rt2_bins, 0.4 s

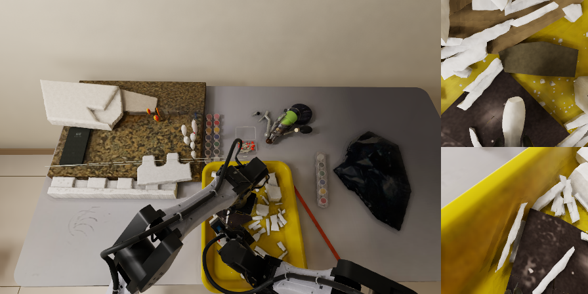R 245 27 25, 70 40 -59, 63 -74 25, 0. L 310 -15 42, 6 -14 -99, -31 -94 12, 12. Camera 75 54 855, 48 -1 -88, 3 -100 2

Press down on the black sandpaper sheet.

0 128 128 128 127 128 128 255 127 129 123 129 129 128 238
